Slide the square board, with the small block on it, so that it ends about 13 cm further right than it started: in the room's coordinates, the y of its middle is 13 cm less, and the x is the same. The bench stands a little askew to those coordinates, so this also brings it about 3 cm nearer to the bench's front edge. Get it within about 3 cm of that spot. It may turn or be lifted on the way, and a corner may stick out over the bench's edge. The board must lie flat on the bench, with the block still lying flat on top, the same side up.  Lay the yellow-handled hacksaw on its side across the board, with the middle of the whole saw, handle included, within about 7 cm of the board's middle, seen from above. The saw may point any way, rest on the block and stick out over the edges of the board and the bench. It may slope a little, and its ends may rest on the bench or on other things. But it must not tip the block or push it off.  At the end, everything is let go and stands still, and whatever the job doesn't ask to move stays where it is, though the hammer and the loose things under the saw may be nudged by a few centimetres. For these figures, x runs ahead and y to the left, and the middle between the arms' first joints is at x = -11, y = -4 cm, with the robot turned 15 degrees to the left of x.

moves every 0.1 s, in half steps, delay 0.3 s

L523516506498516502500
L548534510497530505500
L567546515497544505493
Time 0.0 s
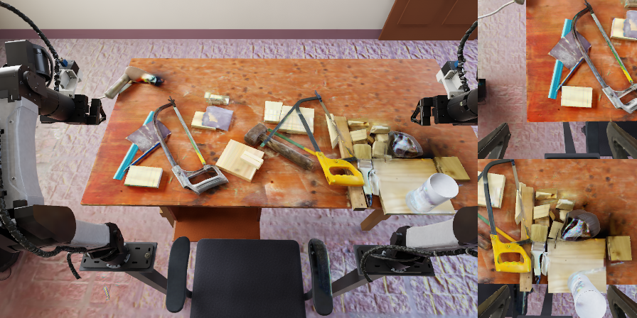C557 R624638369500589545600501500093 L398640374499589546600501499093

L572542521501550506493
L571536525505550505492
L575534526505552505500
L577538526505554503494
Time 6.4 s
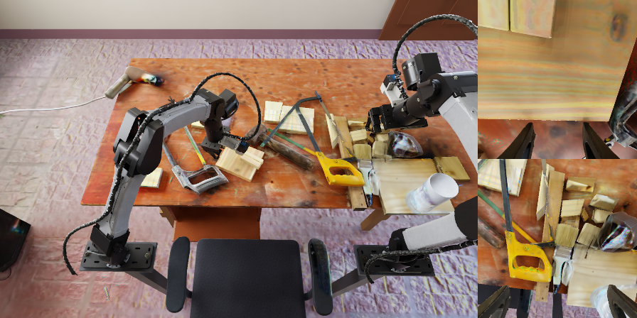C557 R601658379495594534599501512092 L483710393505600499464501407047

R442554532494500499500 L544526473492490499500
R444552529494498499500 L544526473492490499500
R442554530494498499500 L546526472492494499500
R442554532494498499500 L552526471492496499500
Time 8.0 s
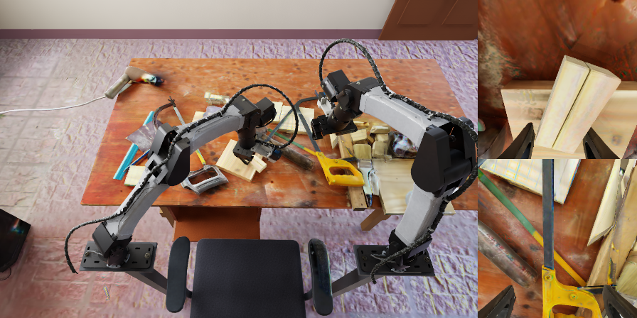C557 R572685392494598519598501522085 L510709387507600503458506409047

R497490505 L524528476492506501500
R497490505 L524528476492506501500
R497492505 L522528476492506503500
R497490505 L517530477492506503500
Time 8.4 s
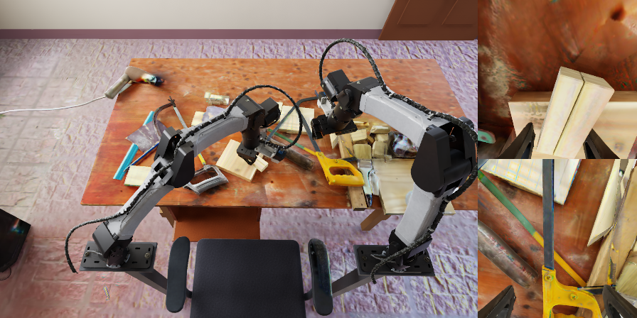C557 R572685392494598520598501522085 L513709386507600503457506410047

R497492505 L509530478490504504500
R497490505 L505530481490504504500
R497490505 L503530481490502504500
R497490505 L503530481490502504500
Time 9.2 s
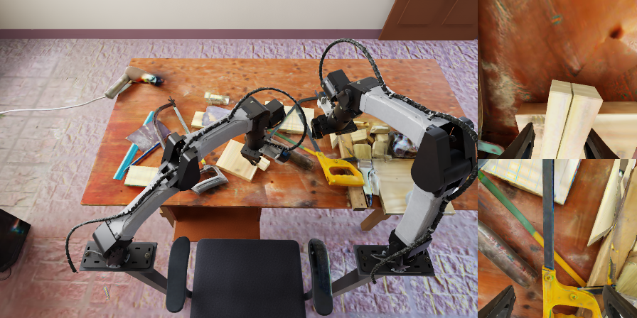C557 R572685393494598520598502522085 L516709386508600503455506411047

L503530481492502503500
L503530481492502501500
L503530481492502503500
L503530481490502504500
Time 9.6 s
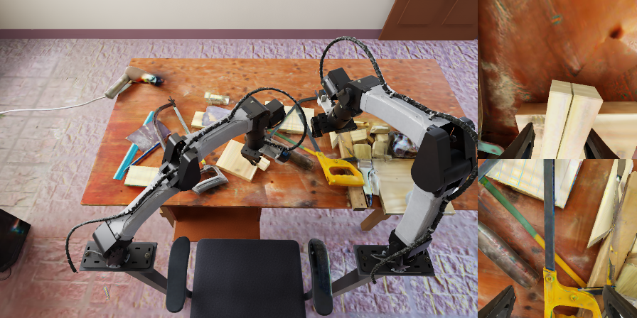C557 R572684393493598521598502522085 L516709386507600503455506411047

L503530481490502504500
L503530481490502504500
L503530481490502504500
L503530481490502504500
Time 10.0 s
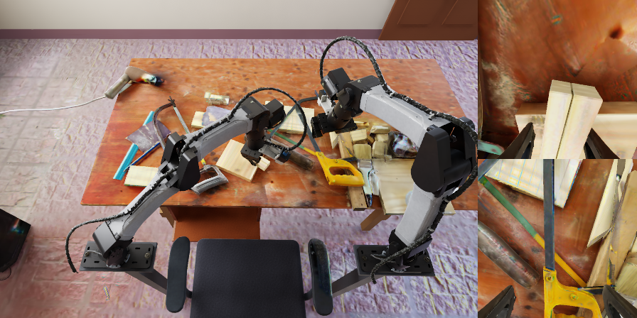C557 R572684393494598521598502521085 L516709386508600503455506411047

L502518486492502503500
L500506490492502503500
L500506490492502501495
L498508488490502504495
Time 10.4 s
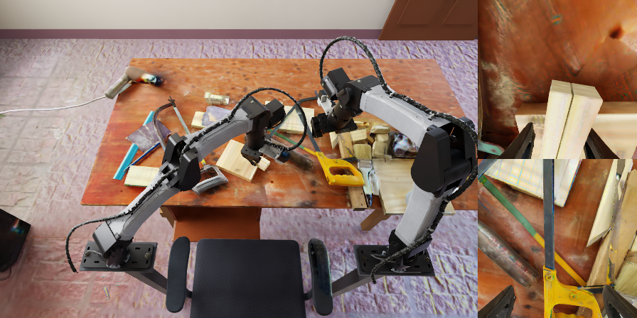C557 R572684393494598521598501521085 L516709386507600503455506411047

L491510483491502506494
L492510487491502506494
L496510488492502503494
L496510490492502503494
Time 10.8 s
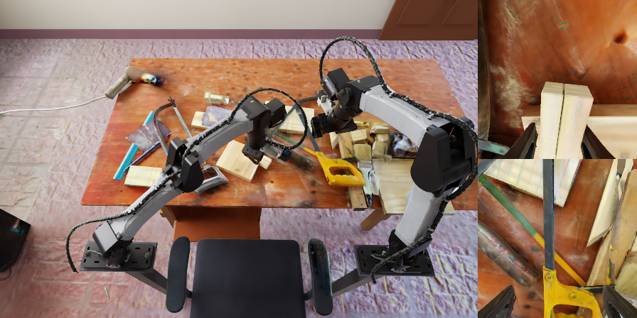C557 R572684393494598520598501521085 L517709386508600503455506411041

L496510490492502503494
L496510490492502503495
L496510490492502503495
L491504491492502503507
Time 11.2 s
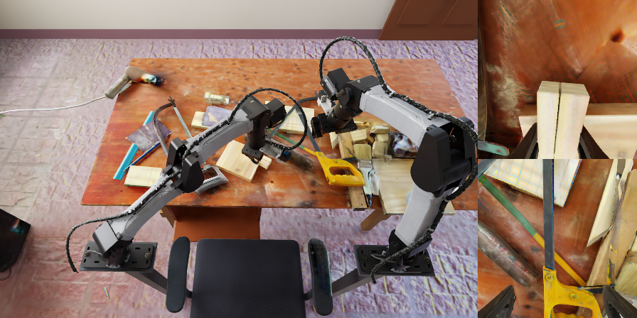C557 R572684393494598520598501521085 L517708386508600503455506411036

L483496495492502503500
L475496496494502503500
L473496496
L467496499
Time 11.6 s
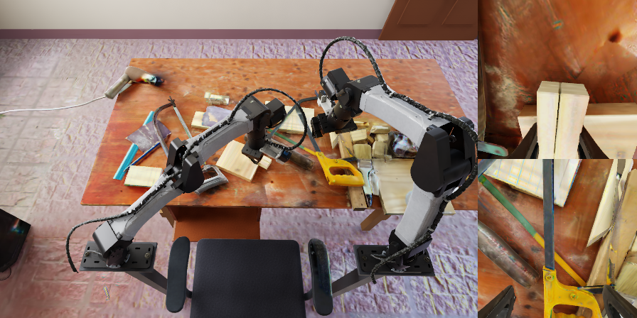C557 R572684393494598520598501521085 L517708385508600501454505411036

L468496501
L480494511
L486498516
L481500517
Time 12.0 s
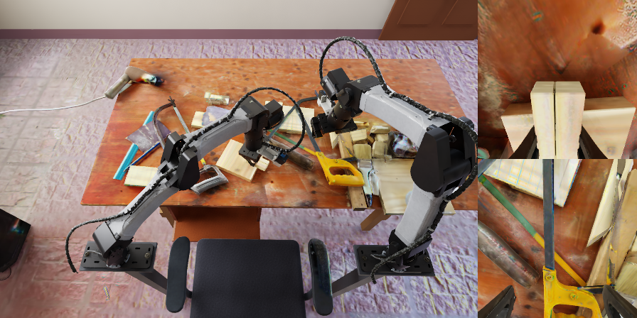C557 R572684393494598520598501521085 L513709383505600498453501412034

L478502516
L480500515
L480502515
L480502515
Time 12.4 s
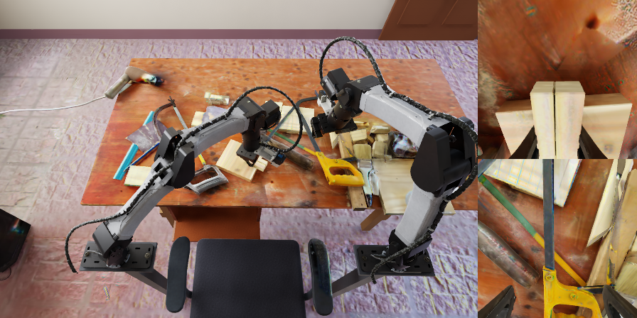C557 R572684393494598520598501521085 L513709383508600498452502412034

L480502515
L480502515
L480502515
L480502515
L480502515503496504500
L480502515503496506500
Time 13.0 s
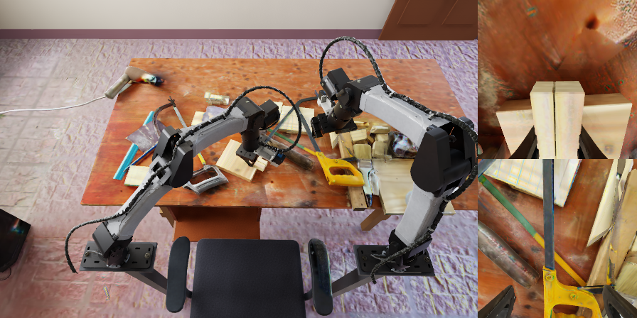C557 R572684393494598520598501521085 L513709383509600498452502412034

L480502515503496506500
L480502515503496506500
L480502515503496506500
L480502515503496506500
L482502513503498506500
L487502508
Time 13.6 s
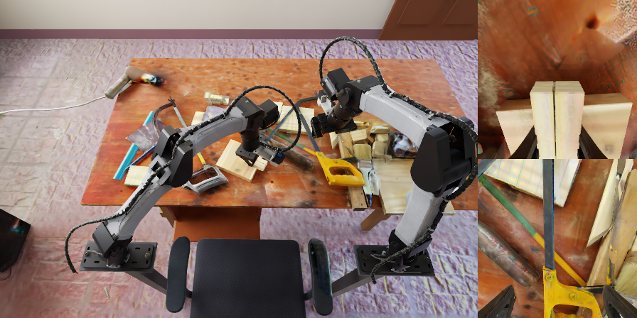C557 R572684393494598520598501521085 L512709383509600498453502412034

L492500501
L492500501
L492502501
L494500501
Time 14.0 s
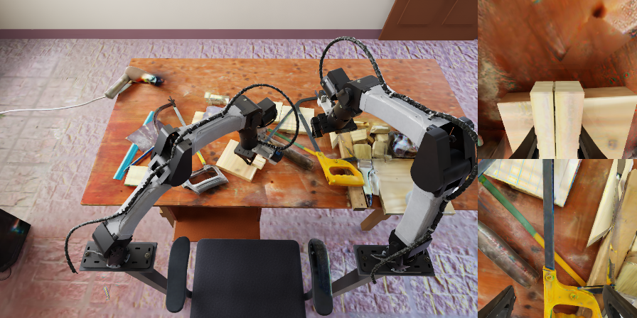C557 R572684393494598520598501521085 L511709385509600498454502411034

L494500501
L494500501
L494500501
L494502501
L494500501
L494500501
L494500501501500504521
L494500501501500504521
L494502499501500504512
hold
L503502495
L503500495
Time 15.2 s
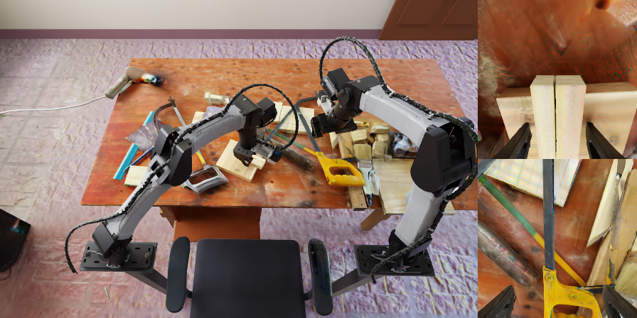C557 R572684393494598520598501521085 L509709386507600499454503411054

L498482498
L492464501
L473454506
L456450513500498498500
L434462515498496500500
L424454520501494496500
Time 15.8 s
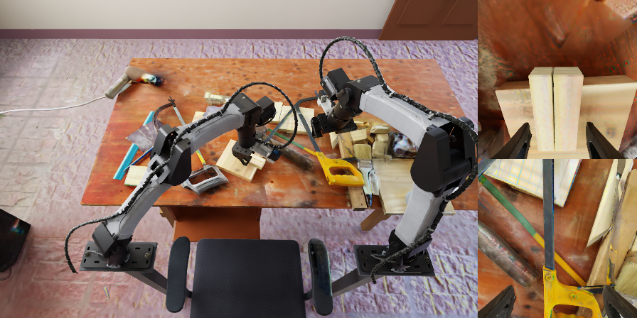C557 R572684393494598520598501521085 L508707387506600499454502411054

L447450521505496491500
L453452524508496489494
L454460526508498489494
L458468519507498491500
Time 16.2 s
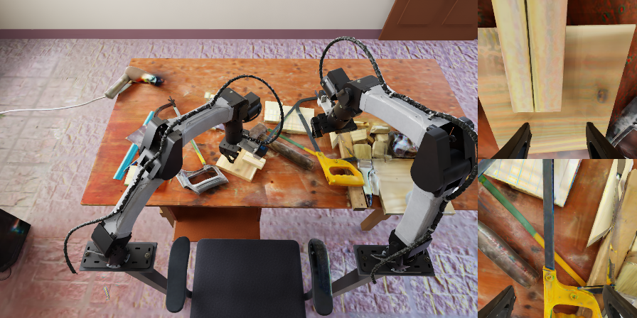C557 R572684393494598520598501521085 L493707389501600494459495409054

L463478522507498491500
L471486521509498491500
L486486512507502491500
L501488508509502491500
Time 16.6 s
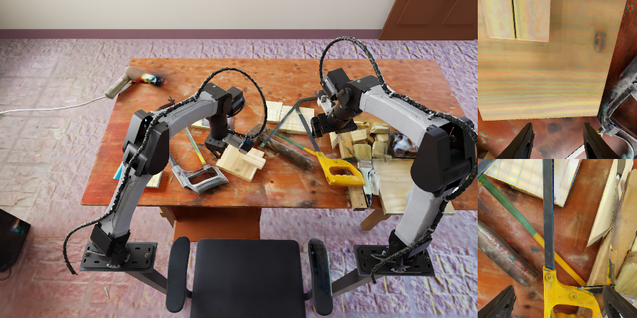C557 R572684393494598520598501521085 L483706392501600494462495407049

L514492510510504488500
L517498503508504489500
L519496505509504491500
L521492507509502491500
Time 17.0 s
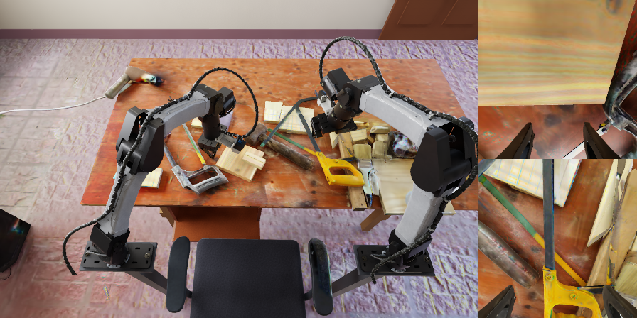C557 R572684393494598520598501521085 L479710393501600493463494407049

L519486507509502491500
L519490503507502491500
L516492501505502491500
L516494501505502491500
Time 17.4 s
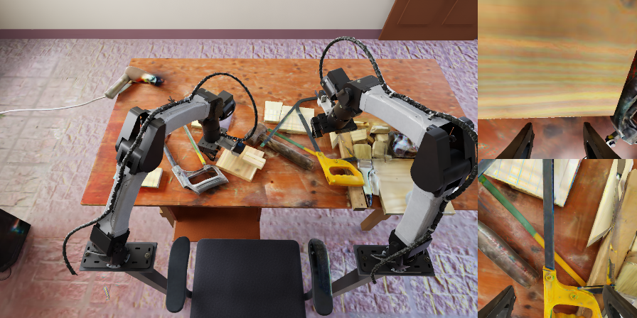C557 R572684393494598520598501521085 L479713393502600495463496407049

L518498501505502491500
L518498501505502493500
L516498501505502493500
L516498499503502493500
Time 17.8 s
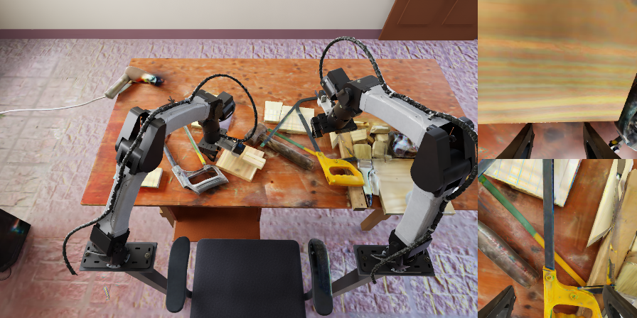C557 R572684393494598520598501521085 L479714393502600495463496407049

L516498499503502493500
L516498499503502493500
L516498499503502493500
L516498499503502493500
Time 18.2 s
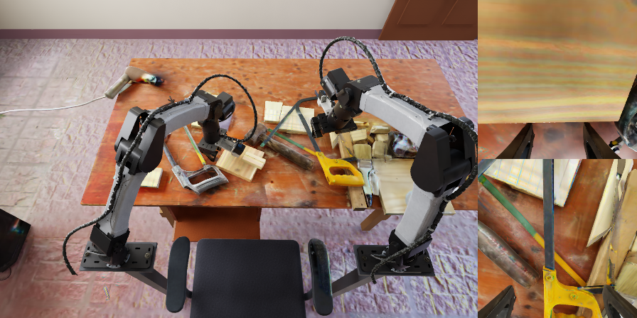C557 R572684393494598520598501521085 L479714393502600495463497407049

L516498499503502493500
L516498499503502493500
L516496499503502493500
L514496500
L512496500
L510496500
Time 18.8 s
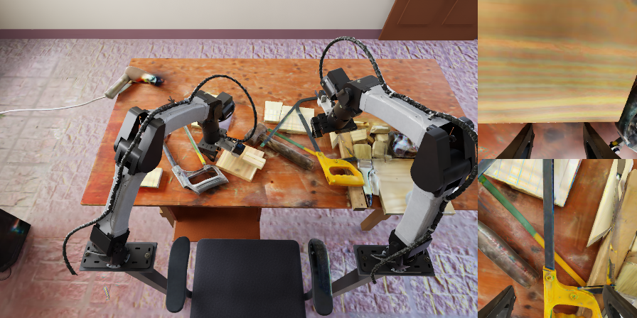C557 R572684393494598520598501521085 L479714393503600496463498407049

L510498500
L510496500
L510496500
L510496500
